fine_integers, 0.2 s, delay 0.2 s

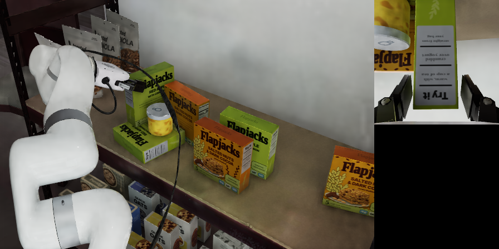R 536 426 177, 85 -19 -49, 21 98 0, 63. Camera -213 -326 744, 66 50 -56, 60 -80 0
53608,42560,17750,2279,20754,-1275,6254

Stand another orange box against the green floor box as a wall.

53760,42484,19518,2279,20754,-1275,6406
